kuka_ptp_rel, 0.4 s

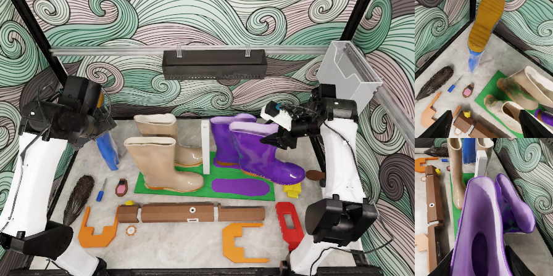R joints -9 99 114 -87 -50 -78, 355 -230 333, 33 73 -60, 94 -29 17, 54. L joints -17 93 128 -92 -24 -47, 333 279 381, 59 25 -76, 57 -80 18, 78. Camera -127 -56 888, 64 1 -77, 0 -100 -1

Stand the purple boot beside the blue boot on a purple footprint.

R: PTP_REL {A1 4.71, A2 1.09, A3 -4.12, A4 3.99, A5 -2.65, A6 -2.20}
R: GRIP(13.5)
L: GRIP(78.4)
